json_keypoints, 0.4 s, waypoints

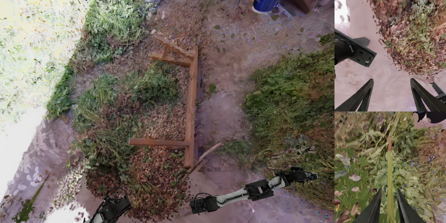R 76 -1083 224, 10 -95 -29, -94 0 -33, 32. L 68 201 258, -1 1 -100, 57 -82 -1, 75. Camera 70 -101 1520, 44 -8 -89, -18 -98 0
{"right": {"points": [63.7, -969.2, 258.4, 100.4, -1083.3, 232.0, 51.7, -1083.3, 215.0]}, "left": {"points": [69.1, 199.5, 378.0, 95.6, 161.8, 257.4, 41.2, 239.8, 258.6]}}

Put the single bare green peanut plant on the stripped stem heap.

{"right": {"points": [63.8, -969.3, 258.8, 119.3, -1083.3, 238.9, 32.9, -1083.5, 208.8]}, "left": {"points": [69.1, 199.5, 377.9, 95.5, 162.0, 257.4, 41.3, 239.7, 258.6]}}
